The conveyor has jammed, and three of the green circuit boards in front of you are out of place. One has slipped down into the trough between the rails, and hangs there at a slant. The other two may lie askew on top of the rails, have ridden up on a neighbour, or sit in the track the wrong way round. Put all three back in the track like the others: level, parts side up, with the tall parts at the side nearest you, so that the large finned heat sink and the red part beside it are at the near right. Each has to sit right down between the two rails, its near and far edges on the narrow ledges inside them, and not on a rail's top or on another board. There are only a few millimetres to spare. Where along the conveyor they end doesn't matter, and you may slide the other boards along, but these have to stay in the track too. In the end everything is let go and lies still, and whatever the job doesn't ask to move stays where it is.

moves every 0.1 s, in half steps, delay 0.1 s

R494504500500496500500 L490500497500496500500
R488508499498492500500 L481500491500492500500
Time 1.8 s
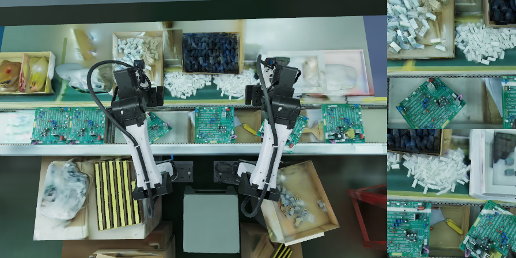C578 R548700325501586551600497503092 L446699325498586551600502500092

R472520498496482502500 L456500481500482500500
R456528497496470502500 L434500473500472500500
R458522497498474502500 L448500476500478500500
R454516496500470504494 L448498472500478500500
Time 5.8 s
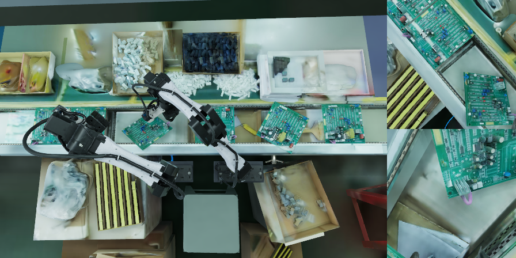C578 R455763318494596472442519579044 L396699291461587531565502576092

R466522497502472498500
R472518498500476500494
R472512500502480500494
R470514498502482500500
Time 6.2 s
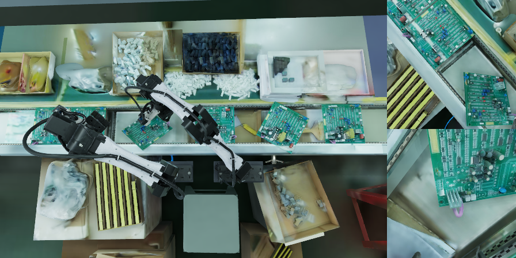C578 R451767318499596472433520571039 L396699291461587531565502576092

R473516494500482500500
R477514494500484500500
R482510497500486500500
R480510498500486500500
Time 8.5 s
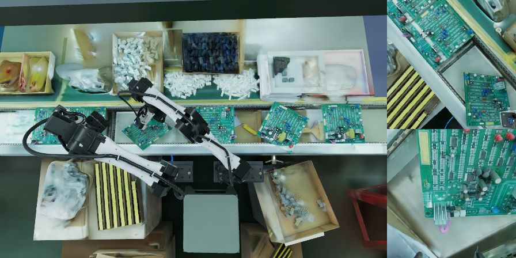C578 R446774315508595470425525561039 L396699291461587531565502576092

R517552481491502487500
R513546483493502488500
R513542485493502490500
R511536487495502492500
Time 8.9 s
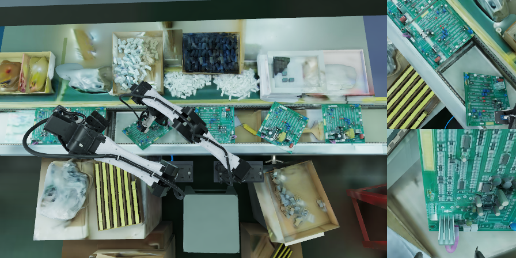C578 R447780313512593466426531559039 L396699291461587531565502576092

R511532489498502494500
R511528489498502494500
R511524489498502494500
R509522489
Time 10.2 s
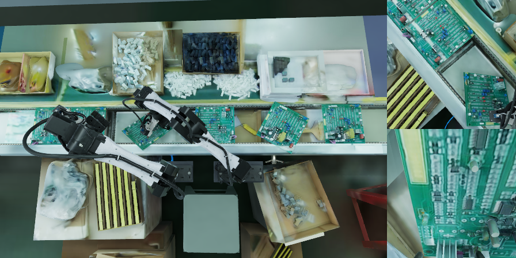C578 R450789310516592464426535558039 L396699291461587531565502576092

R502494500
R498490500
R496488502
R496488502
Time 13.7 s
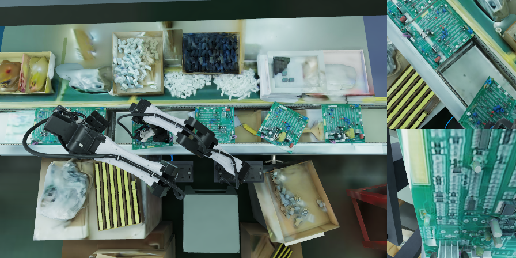C578 R456766289519592465492537593016 L396699291461587531565502576092

R491462485509554487490
R489464489511556489490
R487468491511556491490
R488472495511556489490
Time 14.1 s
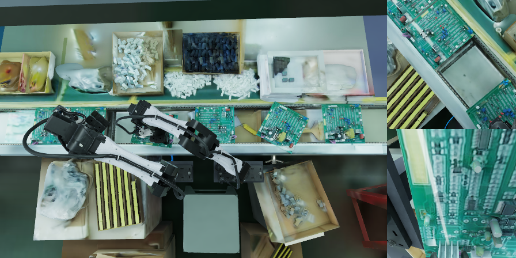C578 R455762288517593467518530594016 L396699291461587531565502576092

R490476497511556487490
R488482499511556487490
R484482501511556489490
R478486502513556491490
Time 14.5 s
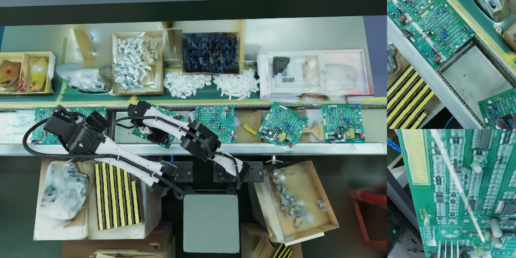C578 R454760287516593468544523587016 L396699291461587531565502576092

R474490502514556493490
R470496504514558495490
R474498506514558493490
R479500508511558491490
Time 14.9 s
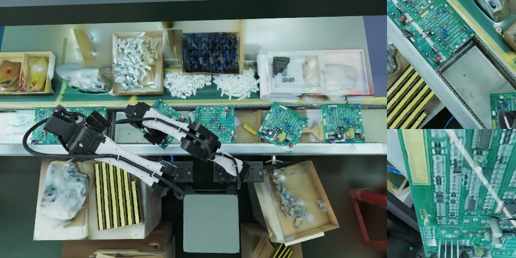C578 R451761288511595470563516576016 L396699291461587531565502576092

R481504507511558489490
R479510512511558489490
R477516516511558489490
R478524522511560491490
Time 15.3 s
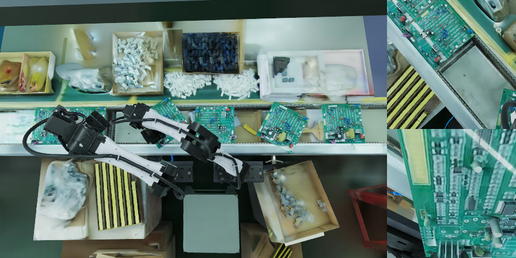C578 R447761289506596473584510553016 L396699291461587531565502576092

R476534528511560491490
R482544531511560489490
R487552535511560485490
R493558541509560483490
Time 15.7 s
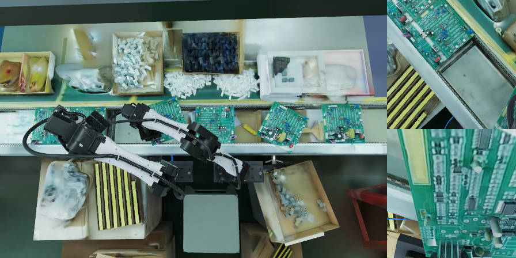C578 R441763292497598479595509529016 L396699291461587531565502576092

R495562540509556481490
R502558532505542482490
R506556530505534484490
R504552530505528488490
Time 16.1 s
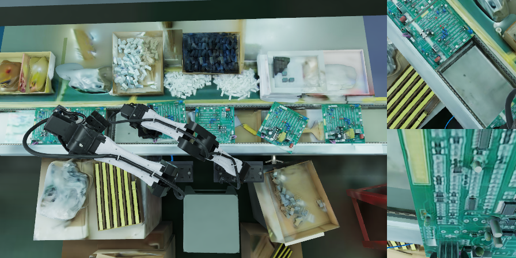C578 R439768295497598482600505508016 L396699291461587531565502576092

R506546526503522488490
R515550517499516486490
R517554511499510486490
R515550511499508488490
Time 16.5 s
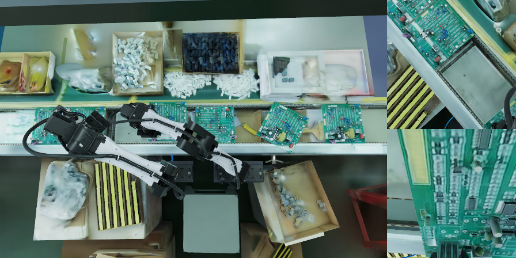C578 R438770296496599484600505502016 L396699291461587531565502576092

R517550507497506488490
R514550503497504488490
R514548503497504488490
R514546501495504488490
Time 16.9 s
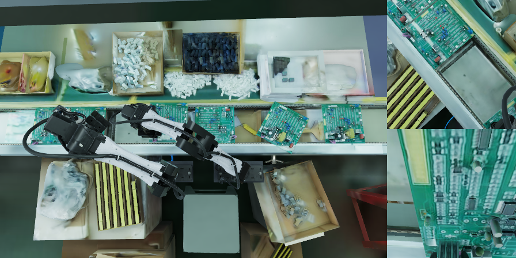C578 R438772296496599484600504501016 L396699291461587531565502576092

R514544501495504490490
R512542501495504490490
R512538501495504490490
R510534503497504490490
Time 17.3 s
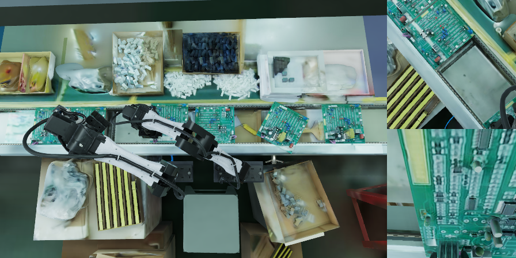C578 R438773295497599483600504500016 L396699291461587531565502576092

R510534503497504490490
R510534503497502490490
R510530503497502492490
R506518504
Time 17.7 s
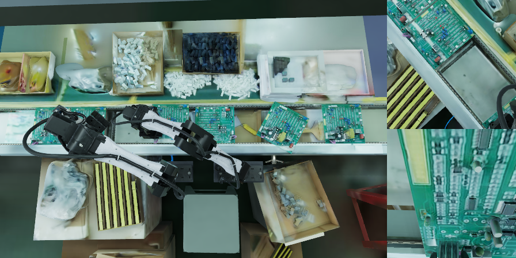C578 R439777295500598482600500500016 L396699291461587531565502576092

R502504506
R502502506
R502502506
R502502506
R502502504
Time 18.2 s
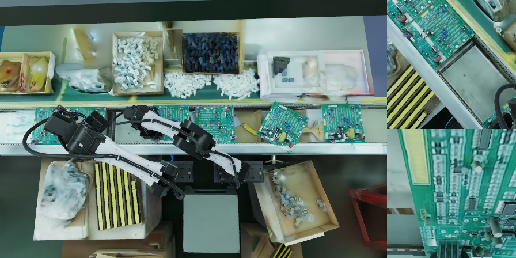C578 R440777295500598481600500499016 L396699291461587531565502576092

hold
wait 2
R501502490
R501502482500498500490
R500500476
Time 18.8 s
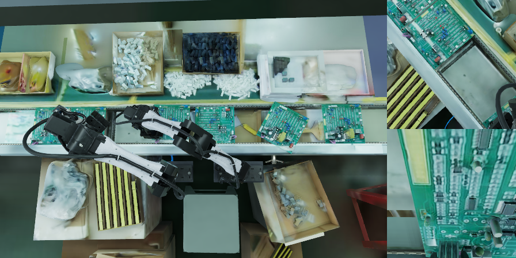C578 R440778295501598482600499499016 L396699291461587531565502576092

R496494476
R496494474
R496494470
R496494468498496502490
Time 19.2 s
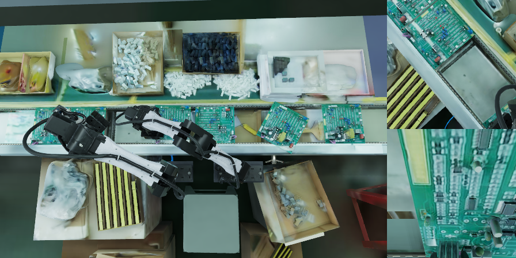C578 R440778295500598482600499498016 L396699291461587531565502576092

R497494466496496500490
R497496466492496501490
R495498466490496501490
R495500466490496501490
R495502466488496501490
R496504468488496501490
R496506470486496501490
R496506472486496501490
R494508476486496501490
R494508478486496501519
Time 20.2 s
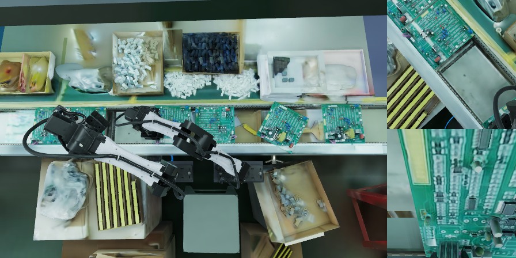C578 R440778294500598482600499498016 L396699291461587531565502576092

R493508481486496503519
R493504483488496503514
R491496489490496503500
R492490495494496504500
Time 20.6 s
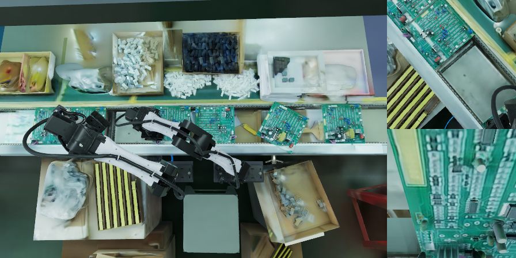C578 R441780293501598479600498498034 L396699291461587531565502576092

R490486499496496504500
R488470501496496506500
R486454501496496506500
R484410501497496508500
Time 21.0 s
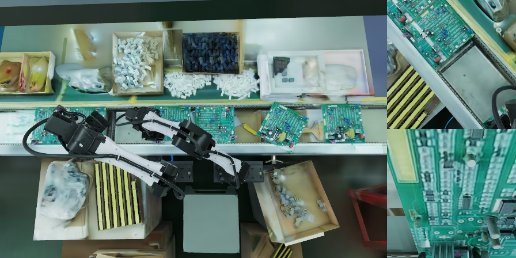C578 R441779293503598478600497498034 L396699291461587531565502576092

R482370501499496508500
R476366504501496512500
R472378506501496518500
R480418502501496516500
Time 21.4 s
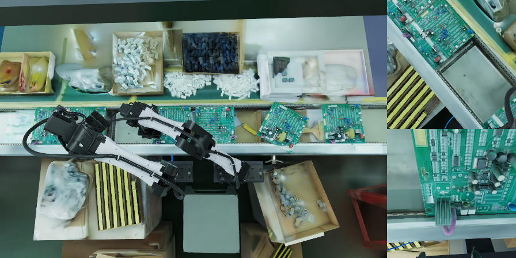C578 R441763293505597477600494498034 L396699291461587531565502576092

R484446499501496514500
R490462497499496512500
R490462497499496512500
R488462497499496512500
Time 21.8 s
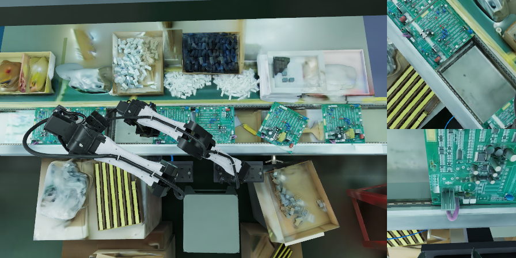C578 R441760294505597477600495498034 L396699291461587531565502576092

R488462495501496512500
R490468497501498512500
R494474496501498508500
R496482496
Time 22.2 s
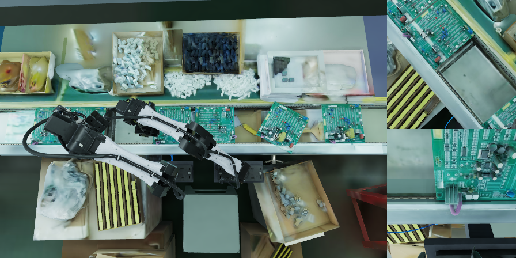C578 R440757294501597478600499500034 L396699291461587531565502576092

R496494496
R500500498
hold
R512500503
R525500506
R553504516504500498500
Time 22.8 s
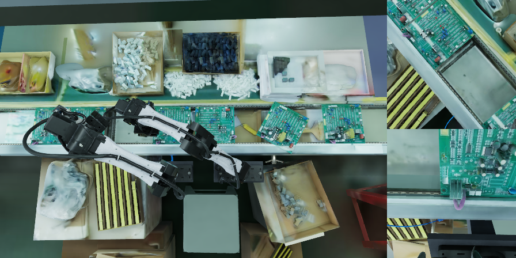C578 R440755294500597478600500500034 L396699291461587531565502576092

R574510526
R574512526506500496500
R576514528508498495500
R581518530510498495500
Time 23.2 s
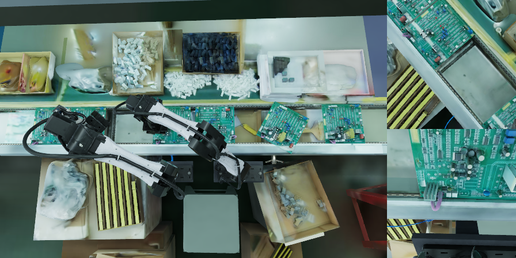C578 R450754297498598479600502499034 L396699291461587531565502576092

R591518533510498493500
R574516528508498493500
R574516528508496493500
R578520528508496493500
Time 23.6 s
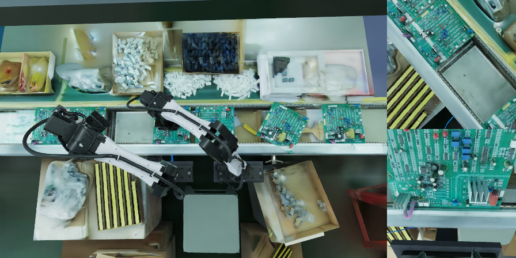C578 R462754301497598483600503499034 L396699291461587531565502576092

R593520531507496491500
R574518526508496493500
R574518524508494493505
R580520526508494493505
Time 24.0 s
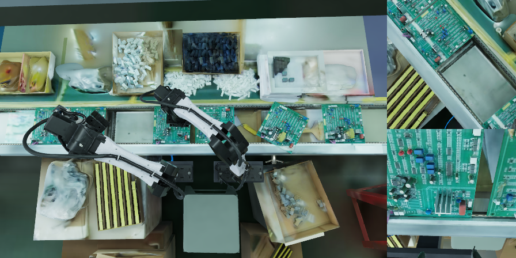C578 R473754306497599486600503499036 L396699291461587531565502576092

R592520529507496491500
R574520524507496491500
R574520522505494492500
R580522524505494492500
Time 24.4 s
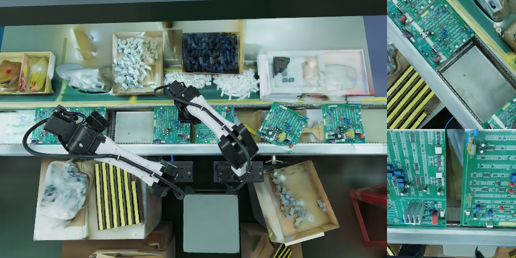C578 R485754310497599490600503499038 L396699291461587531565502576092

R592520527505496492500
R574518520505496492500
R574520520505494492500
R580522522506494494500
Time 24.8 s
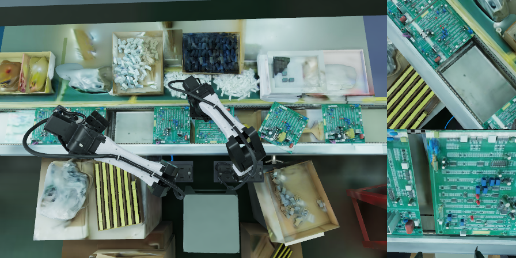C578 R496754315497600494600503499038 L396699291461587531565502576092

R590522523505494492500
R573520516503494492500
R563520513501492492500
R557520510499494492500
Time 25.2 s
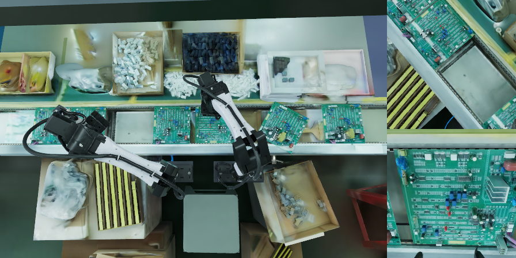C578 R508754319498600498600502499038 L396699291461587531565502576092

R555520510499496492500
R547520506502496494500
R540520503500496494500
R534520499498496494500
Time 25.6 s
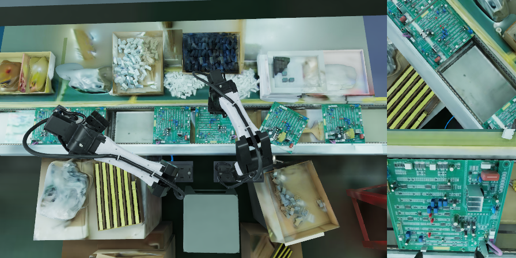C578 R514755321498600500600502500038 L396699291461587531565502576092

R528520498498496494500
R526520498498498494500
R526520498498498494500
R528520500498500494500
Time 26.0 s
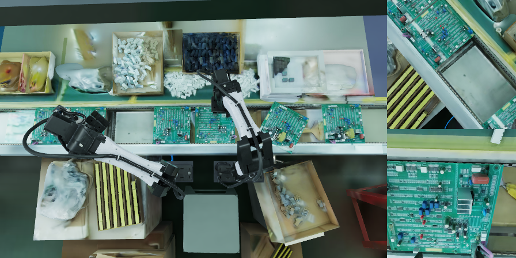C578 R517755322498600501600502501038 L396699291461587531565502576092

R528520498498500494500
R522520496498500494500
R516520495498500494500
R512520493496500494500
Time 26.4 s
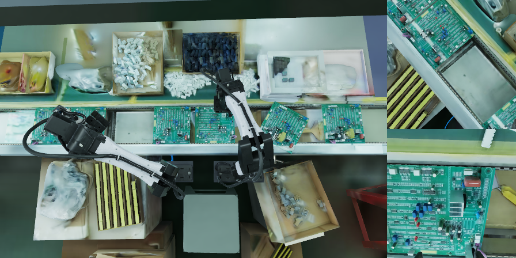C578 R519755323498600502600502501038 L396699291461587531565502576092

R512520493496500494500
R512518493496500494500
R512520493496502494500
R512516493496502494500
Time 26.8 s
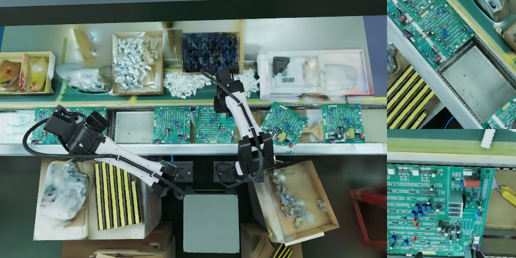C578 R519756323499600501600501502038 L396699291461587531565502576092

R508512495
R504508498
R502508500
R500506500
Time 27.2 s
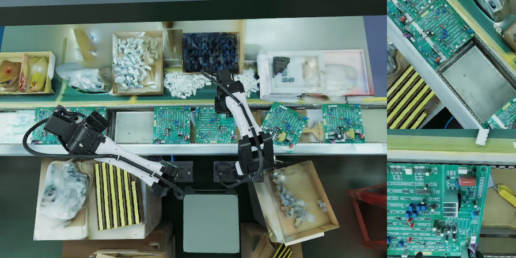C578 R520756322501600501600499502038 L396699291461587531565502576092

R500506500
R500506498
R500504500
hold
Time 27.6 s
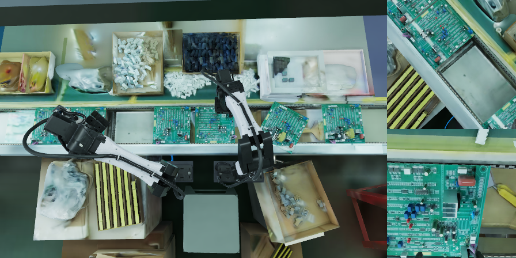C578 R521757322501600500600499501038 L396699291461587531565502576092

hold
hold
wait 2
R500518502502500500505
R500538502502500500505
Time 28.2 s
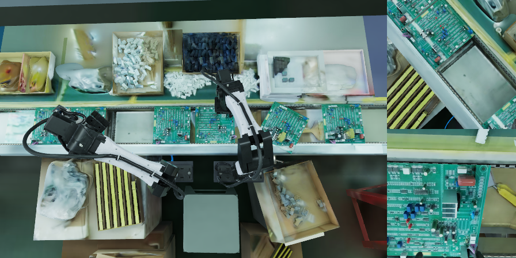C578 R520758323501600501600499501041 L396699291461587531565502576092

R504560496
R506566494
R505560492
R506544494
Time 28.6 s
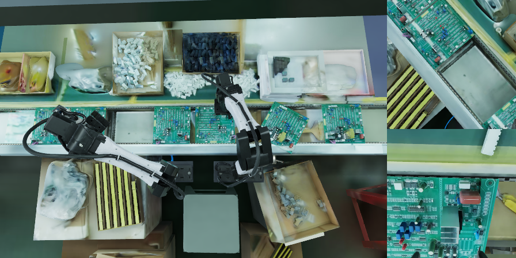C578 R521767323501600502600499501043 L396699291461587531565502576092

R504536494
R504530496
R502528494
R502522496
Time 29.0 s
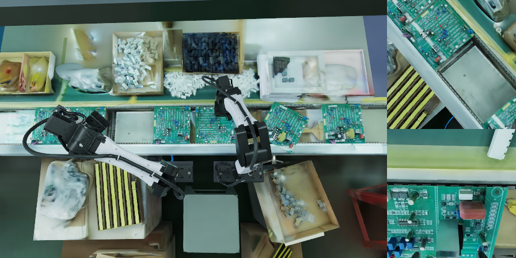C578 R521773323501600501600499501043 L396699291461587531565502576092

R502520496
R502514496
R502516496
R502516496
